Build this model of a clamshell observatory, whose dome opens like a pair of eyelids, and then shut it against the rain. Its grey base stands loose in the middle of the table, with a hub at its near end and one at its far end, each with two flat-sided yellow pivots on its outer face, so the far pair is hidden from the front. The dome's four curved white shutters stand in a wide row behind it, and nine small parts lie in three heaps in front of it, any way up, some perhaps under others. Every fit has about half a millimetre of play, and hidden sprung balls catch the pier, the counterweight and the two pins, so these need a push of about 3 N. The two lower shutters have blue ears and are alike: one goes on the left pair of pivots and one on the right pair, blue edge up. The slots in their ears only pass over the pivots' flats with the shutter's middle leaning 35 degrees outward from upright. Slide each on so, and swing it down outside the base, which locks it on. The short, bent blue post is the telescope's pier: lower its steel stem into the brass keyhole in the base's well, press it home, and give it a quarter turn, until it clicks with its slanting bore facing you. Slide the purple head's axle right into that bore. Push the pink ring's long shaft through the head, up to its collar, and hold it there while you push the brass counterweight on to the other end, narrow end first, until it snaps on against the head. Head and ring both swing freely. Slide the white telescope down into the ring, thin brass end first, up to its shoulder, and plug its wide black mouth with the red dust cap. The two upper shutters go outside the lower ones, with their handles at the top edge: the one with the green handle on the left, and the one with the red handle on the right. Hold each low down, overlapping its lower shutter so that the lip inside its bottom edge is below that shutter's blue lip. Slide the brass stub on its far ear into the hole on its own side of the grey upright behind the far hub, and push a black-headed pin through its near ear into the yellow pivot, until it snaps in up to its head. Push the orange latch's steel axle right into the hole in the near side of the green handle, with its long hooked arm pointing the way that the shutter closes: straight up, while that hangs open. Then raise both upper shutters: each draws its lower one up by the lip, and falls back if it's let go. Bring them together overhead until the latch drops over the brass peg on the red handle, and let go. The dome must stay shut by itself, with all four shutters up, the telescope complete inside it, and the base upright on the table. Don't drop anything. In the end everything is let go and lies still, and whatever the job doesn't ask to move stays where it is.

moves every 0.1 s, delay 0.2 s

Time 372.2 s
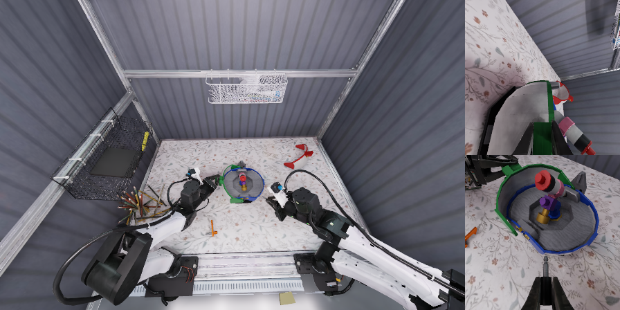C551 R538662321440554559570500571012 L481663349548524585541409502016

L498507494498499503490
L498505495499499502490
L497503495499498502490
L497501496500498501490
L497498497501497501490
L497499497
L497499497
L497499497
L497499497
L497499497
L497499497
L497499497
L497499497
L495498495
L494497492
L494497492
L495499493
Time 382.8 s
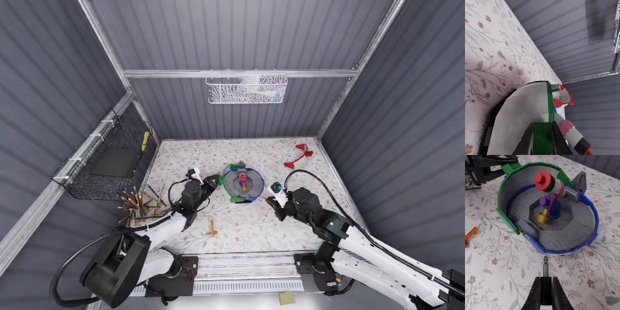C551 R538662321440554559570500571012 L481662349544524586542409504016

L501500502
L501500502
L501500502
L501500502
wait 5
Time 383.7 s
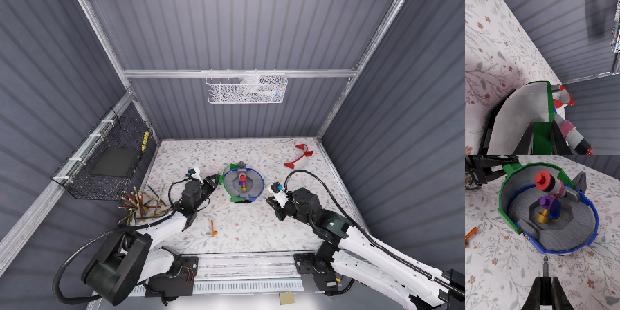C551 R538662321440554559570500571012 L481662350544524586542409503016

hold
R492497498495505499490
R485494497489510498490
R479491497487516498490
R480492499486522497490
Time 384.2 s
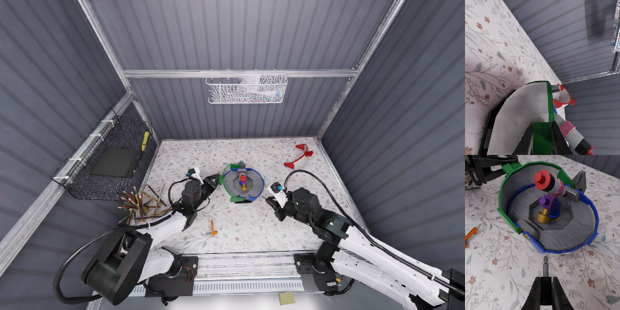C551 R537662320440555558571501571012 L481662350545524586542410503016

R486501499488527497490
R489503500491530497490
R489506501495531497490
R489509502499532498490
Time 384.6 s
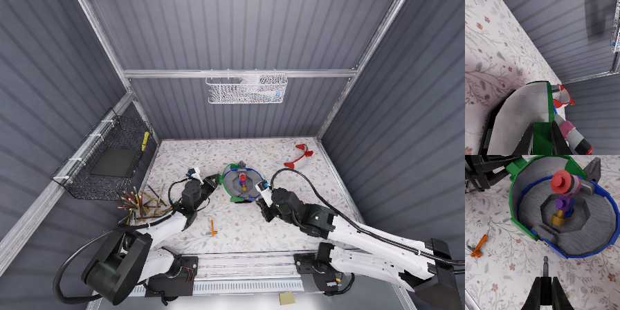C551 R526661317450565557579507561012 L481662350545524586542410503016

R489511503504532499490
R490512504507532501490
R491512505511530503490
R493510506513527504490
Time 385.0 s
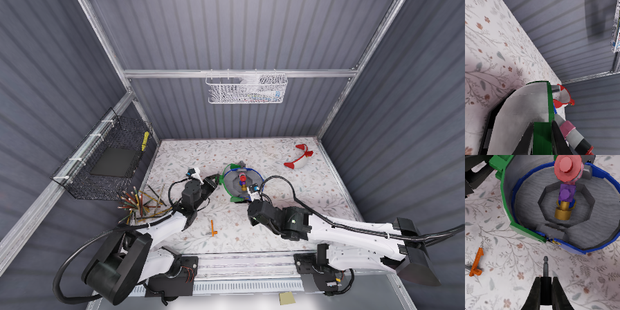C551 R519666315468569565592506540012 L481662350545524586542410503016

R495506507513523505490
R495501508513519506490
R496497508512516506490
R497497506511513505490
